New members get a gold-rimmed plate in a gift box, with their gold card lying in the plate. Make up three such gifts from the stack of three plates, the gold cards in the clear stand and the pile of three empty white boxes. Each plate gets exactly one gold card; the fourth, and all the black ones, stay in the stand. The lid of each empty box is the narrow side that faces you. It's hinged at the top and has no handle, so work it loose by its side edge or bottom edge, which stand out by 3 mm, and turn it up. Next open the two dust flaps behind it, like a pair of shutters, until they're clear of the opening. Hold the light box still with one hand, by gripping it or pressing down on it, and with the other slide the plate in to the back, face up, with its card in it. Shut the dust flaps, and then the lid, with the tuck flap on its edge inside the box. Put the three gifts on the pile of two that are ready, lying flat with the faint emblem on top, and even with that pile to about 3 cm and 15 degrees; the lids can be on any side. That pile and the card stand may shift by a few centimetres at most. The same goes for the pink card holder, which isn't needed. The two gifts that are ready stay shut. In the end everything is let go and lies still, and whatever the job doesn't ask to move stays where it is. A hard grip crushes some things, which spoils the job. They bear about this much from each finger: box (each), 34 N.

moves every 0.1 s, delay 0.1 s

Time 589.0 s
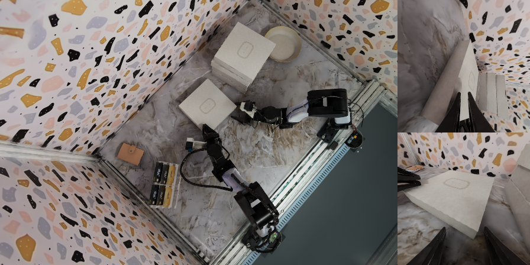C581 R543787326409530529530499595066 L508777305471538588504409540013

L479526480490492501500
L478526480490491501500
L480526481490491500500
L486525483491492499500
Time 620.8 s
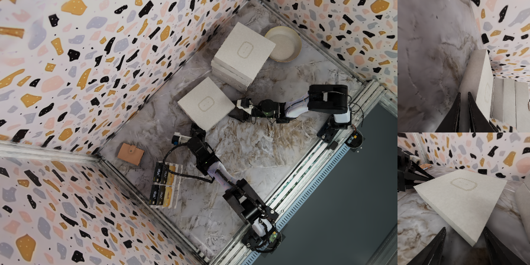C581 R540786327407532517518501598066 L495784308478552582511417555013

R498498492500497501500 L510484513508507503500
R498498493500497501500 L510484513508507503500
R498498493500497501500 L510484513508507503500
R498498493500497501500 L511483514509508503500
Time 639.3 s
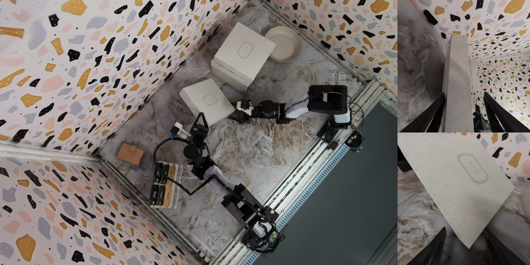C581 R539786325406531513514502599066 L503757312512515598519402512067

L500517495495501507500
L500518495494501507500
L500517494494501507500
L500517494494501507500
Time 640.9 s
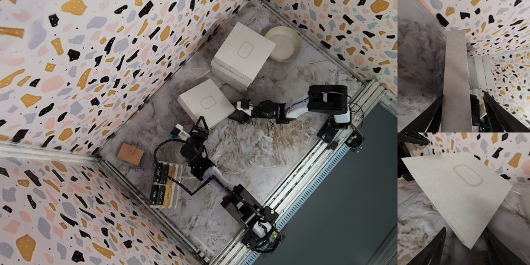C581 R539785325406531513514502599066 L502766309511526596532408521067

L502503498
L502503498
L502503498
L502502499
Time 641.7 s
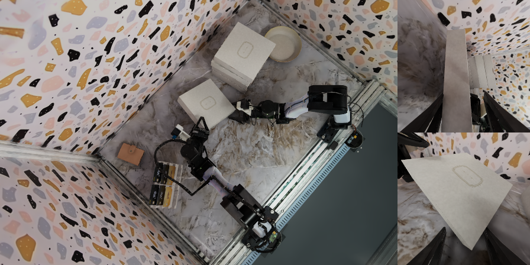C581 R539786325406531513514502599066 L503767309511527596532408522067

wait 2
L501501501499500500495
L502503501498499499495
L502504501497499499494
L501504502497499499494
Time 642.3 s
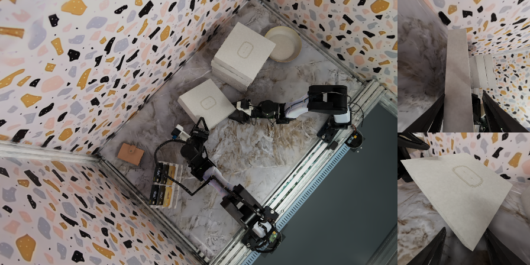C581 R539786325406531513514502599066 L503767309511527596532408523061

L501503502498499500494
L500501502499499500494
L500499502499499501494
L499499502499499501494
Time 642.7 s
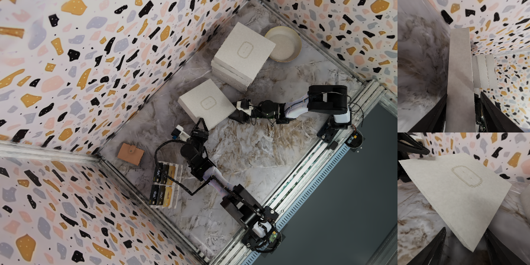C581 R539786325406531513515502599066 L503768308511529595531408524052

L500499502499499501494
L499498502500499501494
L499497502500499501494
L499496502501500501494
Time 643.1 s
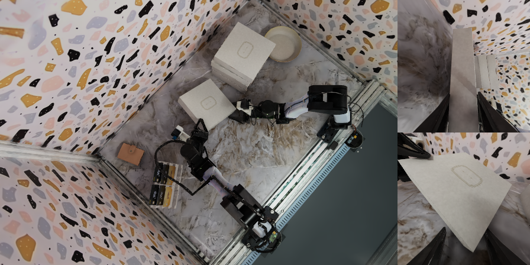C581 R539786325406531513515502599066 L503769308510530595530408526045

L499496502501500501494
L499496502501500501495
L499497502501500501495
L499496502501500501507
L499496502
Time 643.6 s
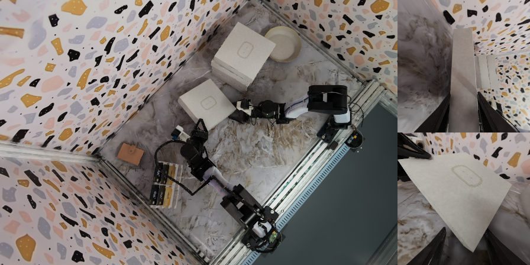C581 R539786325406531513515502599066 L503769308510530595530408526045

L499497501
L499497501
L499497501
L499497501
L499497501
L500498501
hold
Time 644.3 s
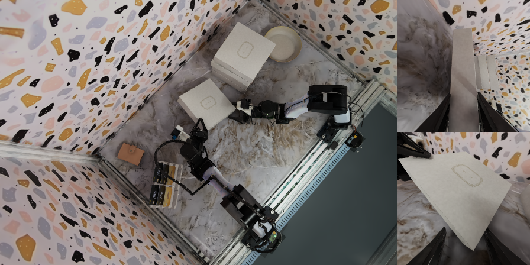C581 R539786325406531513515502599066 L502768308510530595531408525044

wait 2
R500497501501501501528
R500495503501502502528
R502493506502504504516
R504490509502506506500
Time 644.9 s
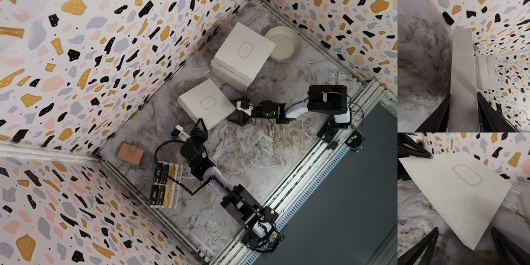C581 R539785325406530513515502599093 L502768308510530595531408525044

R508484509503506509500
R512482508503506511500
R514479506502505512500
R513474505502504514500
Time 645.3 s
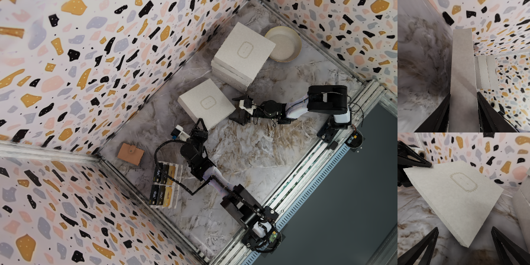C581 R541781327404522518518502598093 L502768309510530595531408525044

R521474503505502510500 L499495501502500501500
R530474501508501505500 L498492502504500503500
R534473500512500500500 L497488503505500505500
R532465499516499499500 L497486503506500506500
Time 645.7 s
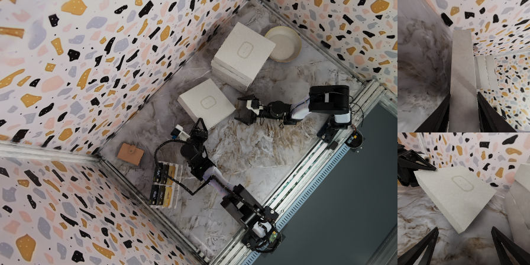C581 R549778326403519518518497598093 L502767309509528596533408523044

R523470499520498495500 L497486503506500506500
R518485498523498489500 L496485503507500506500
R513497497525497484500 L499488501505498502500
R512505496526497481500 L501492499504497498500
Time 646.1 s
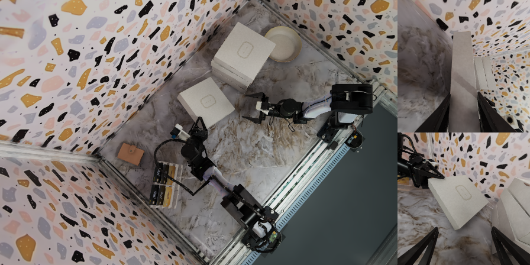C581 R553766325403516518514477596093 L501764310508524597537409519044

R511507497526497481500 L504496497503495494500
R509506497526498481500 L507499494502494491500
R507503498527498482500 L507499493502494490500
R504499498527498483500 L506495494503494491500
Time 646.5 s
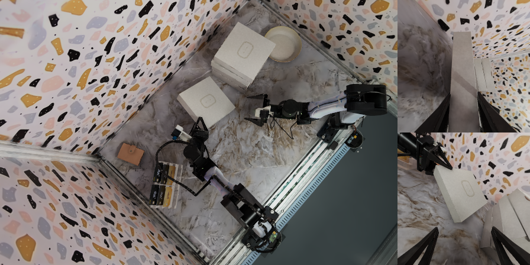C581 R555767322406527519504453588093 L503767309505524597529407522044

R504497500527498484500 L504489495504493492500
R504497500527498484500 L504487495504493492500
R504497500527498483500 L505485494504493492500
R504496500527498483500 L505484494504493492500
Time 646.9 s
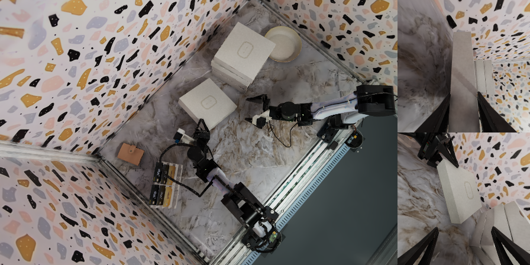C581 R554765321409535522492433573093 L504769308501524597518405524044

R504495501527498484500 L505484493505493492500
R505495501527498484500 L505485494505493492500
R506496502528498484500 L505485494505493492500
R506494501528498484500 L504485494505493492500
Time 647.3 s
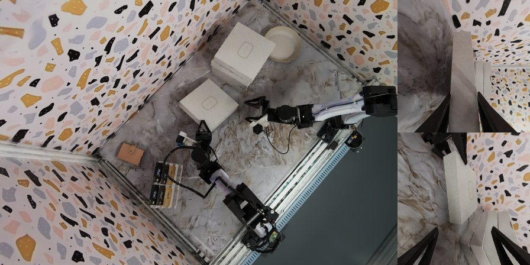C581 R553764319413541527478419554093 L506770307498525597508403525044

R505492502528498485500 L504485494504493492500
R503490502528498485500 L504485494505493492500
R497491505521499489500 L504485494505492492500
R492494506515501491500 L505486493505492492500
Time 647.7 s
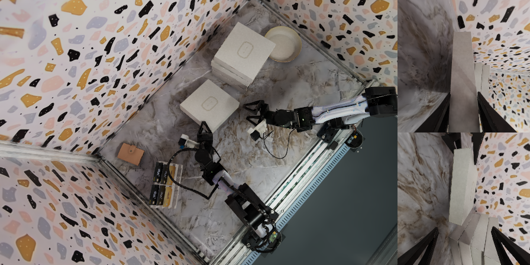C581 R552761317417544533466412532093 L508771305494525597497403525044

R494500507510502493500 L504486493504492491500
R500506506506502494500 L504486493504492491500
R505507505504502495500 L503487493504492491500
R505505505503502496500 L504488493505493491500
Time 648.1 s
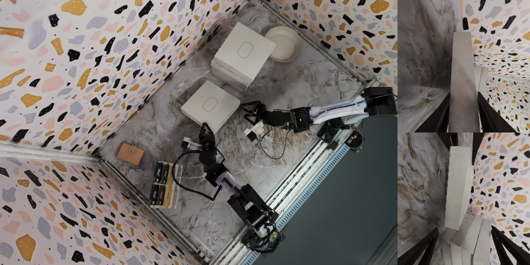C581 R549760318418544536463411526093 L509771304490526596486404524044

R505505504502502497500 L504489493505493492500
R505504504502502497500 L504489493504492492500
R504503504502502498500 L503490494503494493500
R503502503 L501493494501495495500
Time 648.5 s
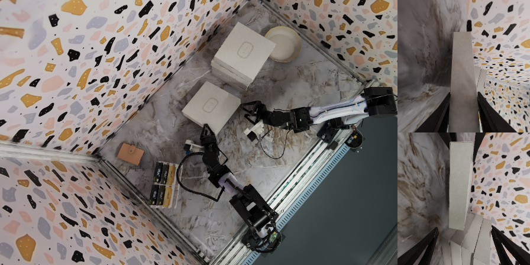C581 R550760319419545537462411525093 L511772303487526596477405523044

R502501501 L500496494500497496500
L500498494499497496500
L501499494499498496500
L501501493498498496500
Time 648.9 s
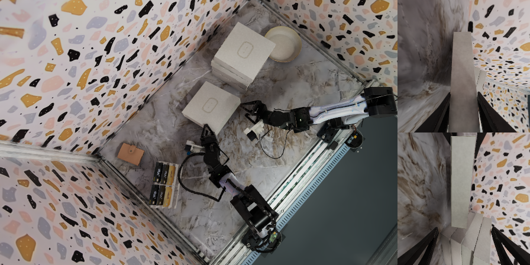C581 R550761319420546539461411525093 L511772303486527595475406523044

L502501494498498497500
L501501494498498497500
L501501494498498497500
L501501494499498497500
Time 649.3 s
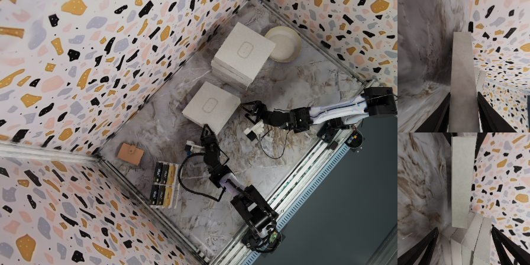C581 R550761319420546539461411525093 L511771303486527595474406523044

L501501494498498497500
L501501494499499498500
L501501494
L501502496
L500502497
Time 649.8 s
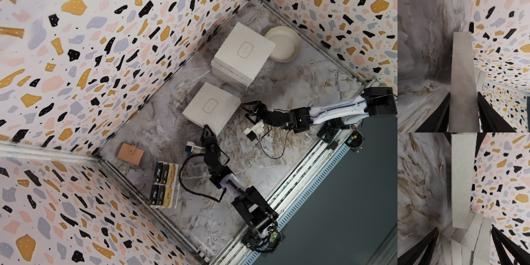C581 R550761319420546539461411525093 L512771302486528595473407523044

L500502498
L500502499
hold
hold
